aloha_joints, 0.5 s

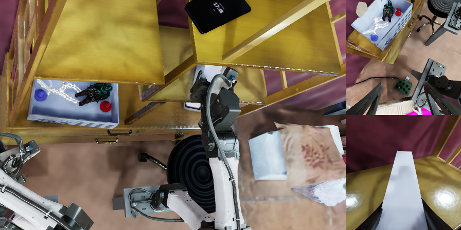R joints 0 61 66 -28 19 7, 344 -274 349, 87 -32 -36, -34 -94 1, 51. L joints 52 69 57 -95 32 118, 142 255 172, 27 -52 -81, -88 -47 1, 79. Camera 4 344 1217, 22 -47 -85, -11 -88 46
[0.900, 1.208, 0.995, -1.658, 0.564, 2.064, 0.86, -0.002, 1.060, 1.152, -0.495, 0.338, 0.129, 0.56]

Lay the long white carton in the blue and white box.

[0.900, 1.208, 0.995, -1.658, 0.564, 2.064, 0.86, 0.026, 0.913, 1.169, -0.638, 0.220, 0.076, 0.51]
